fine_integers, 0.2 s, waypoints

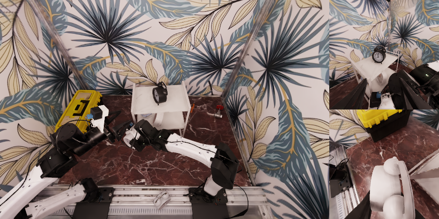R 230 92 195, 29 66 -69, 84 -51 -15, 42. L 214 97 433, 70 -71 -1, -71 -70 2, 65. Camera -104 -67 889, 62 -1 -78, 0 -100 1
23037,9236,19550,-22215,-11592,-8302,4182,21394,9699,43297,17659,-7173,17409,6483

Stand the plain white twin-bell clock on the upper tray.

22917,7844,24142,-21618,-11800,-8565,2250,21394,9699,43295,17671,-7178,17404,6562
